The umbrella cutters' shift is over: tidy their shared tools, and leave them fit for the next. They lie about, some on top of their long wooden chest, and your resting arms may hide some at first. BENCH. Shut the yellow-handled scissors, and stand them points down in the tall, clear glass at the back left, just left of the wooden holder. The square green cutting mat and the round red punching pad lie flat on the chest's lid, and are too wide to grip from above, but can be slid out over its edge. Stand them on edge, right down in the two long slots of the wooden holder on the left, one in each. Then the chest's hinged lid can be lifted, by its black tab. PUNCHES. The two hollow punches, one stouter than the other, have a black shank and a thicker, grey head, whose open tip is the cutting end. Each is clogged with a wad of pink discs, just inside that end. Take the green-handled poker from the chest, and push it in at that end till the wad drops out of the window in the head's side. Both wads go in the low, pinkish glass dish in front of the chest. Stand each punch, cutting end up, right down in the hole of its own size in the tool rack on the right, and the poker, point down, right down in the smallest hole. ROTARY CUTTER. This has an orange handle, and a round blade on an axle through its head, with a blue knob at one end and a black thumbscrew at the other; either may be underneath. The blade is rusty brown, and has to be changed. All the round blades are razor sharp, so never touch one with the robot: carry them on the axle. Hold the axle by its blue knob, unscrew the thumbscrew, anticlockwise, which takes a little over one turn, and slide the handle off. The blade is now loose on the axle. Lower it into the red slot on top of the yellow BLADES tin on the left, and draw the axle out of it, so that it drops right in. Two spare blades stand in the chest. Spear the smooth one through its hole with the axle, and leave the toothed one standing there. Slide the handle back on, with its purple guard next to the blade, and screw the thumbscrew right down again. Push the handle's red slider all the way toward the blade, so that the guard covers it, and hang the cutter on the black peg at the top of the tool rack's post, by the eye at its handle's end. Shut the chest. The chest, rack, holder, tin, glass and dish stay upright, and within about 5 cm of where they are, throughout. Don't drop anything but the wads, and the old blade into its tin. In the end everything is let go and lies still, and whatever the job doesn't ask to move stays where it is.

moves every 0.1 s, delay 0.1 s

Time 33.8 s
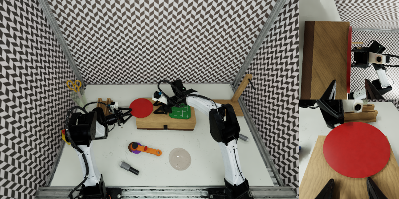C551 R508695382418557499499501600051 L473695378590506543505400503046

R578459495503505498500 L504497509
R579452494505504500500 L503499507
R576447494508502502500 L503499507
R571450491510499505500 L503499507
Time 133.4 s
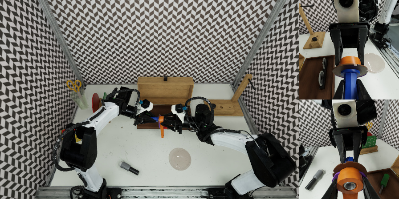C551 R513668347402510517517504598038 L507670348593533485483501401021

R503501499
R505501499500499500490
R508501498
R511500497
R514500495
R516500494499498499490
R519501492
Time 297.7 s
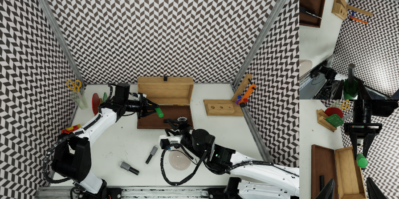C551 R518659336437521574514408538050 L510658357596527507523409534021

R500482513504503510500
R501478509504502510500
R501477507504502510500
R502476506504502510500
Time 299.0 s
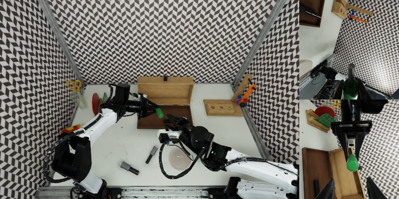C551 R518655340438513577523409534050 L511659356596526506523409533022

hold
R500503499
R500504499
R500505499
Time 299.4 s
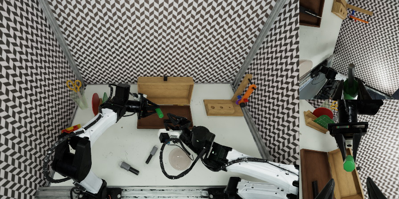C551 R518654340438512577524409533050 L511659356596526506523408533022

R500504499
R500504499
R500504499
R500504499
R499507502497502497500
R498509504496505496500
R490504507495505496500
R482497510496505497500
R481493511497504499500
R485495512498503500500
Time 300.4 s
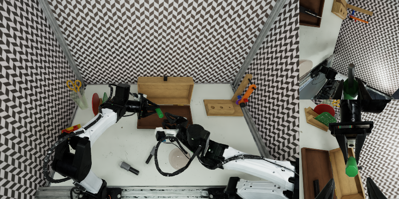C551 R515654342440516579522409535050 L511659356596526506523408533022

R490501513498503499500
R491504513498502499500
R493503512498502499500
R494502511
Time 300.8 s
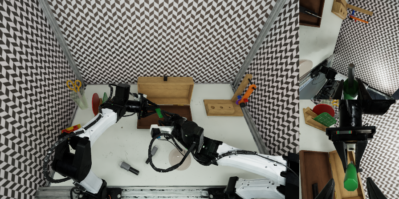C551 R511655344441518579522409536050 L511659356596526506523409533022

R496499508
R497499506
R498498505
R498498505
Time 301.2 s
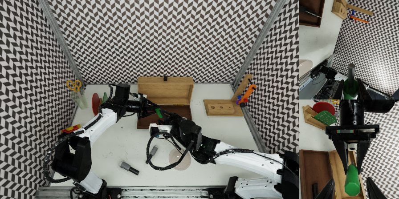C551 R511656346442519579521409537050 L510659356596526506523409533022

R498498505
R498498505
R499498504
R499498502
hold
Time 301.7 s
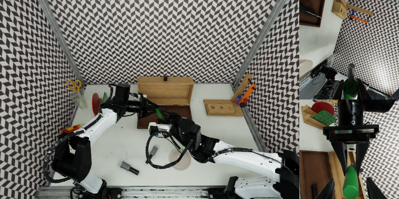C551 R510655347443518580522410537050 L510659356596526506523409533022

hold
hold
hold
R500501499500500500460
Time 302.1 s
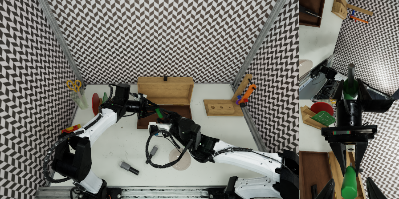C551 R510655347443518580523410537050 L510659356596526506523409533022

R500501499500500500460
R500501500500500500469
R500501500500500500479
R500500500500500500479
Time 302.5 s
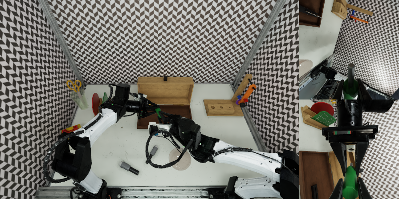C551 R510655347442518580522410537022 L511659356596526506523409534022

R500500500500500500479
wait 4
L499500500500500500526
L499500500500500500526
L500500500500500500523
hold
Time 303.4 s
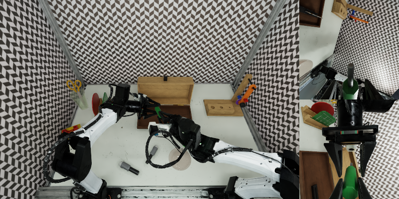C551 R510655347442519580522410537022 L510659356596526506523408533046

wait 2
L499501499
L499501498
L496502497499501500500
L493501496
L486499494499502500500
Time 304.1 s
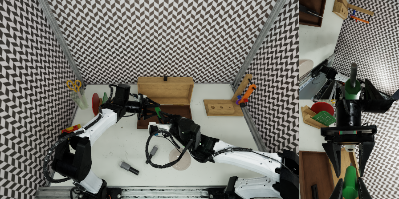C551 R510655347442519580522410537022 L510660356596527506524409534046

L481497491498503500500
L471497490497501502500
L466495489497499503500
R502497501 L459497486496496507500
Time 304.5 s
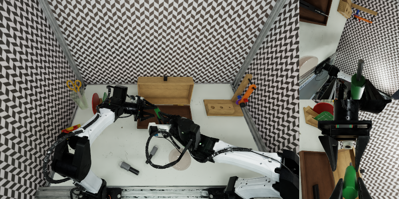C551 R509656346442520579521410539022 L505662355595529504526411537046

R503494502502502501490 L455500484494494511500
R502495501 L453506478493492516500
R501496500 L450513474491490520500
R500497499 L447521469489487525500
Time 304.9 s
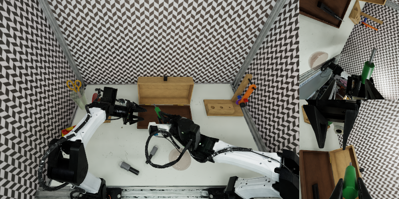C551 R510656347443519580522410538022 L492666352591540509532417546046

R500498499 L444529468486485528500
R500498499 L447538464484483531500
L450545462482481532500
L458549457481481534500
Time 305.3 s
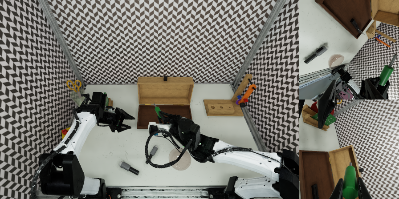C551 R510655347443519580522410537022 L475676342573567515545436563046

L464548455482480535500
L470548454482481536500
L475548453483481535500
L478547455485483534500
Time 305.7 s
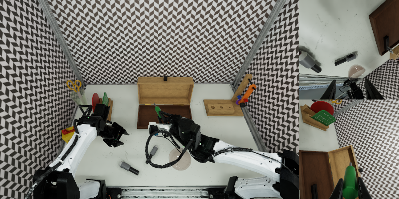C551 R510655347443518580522410537022 L468691327545589510553465577046

L479545457486484532500
L482537464489487527500
L483530471491489523500
L486520480495492517500
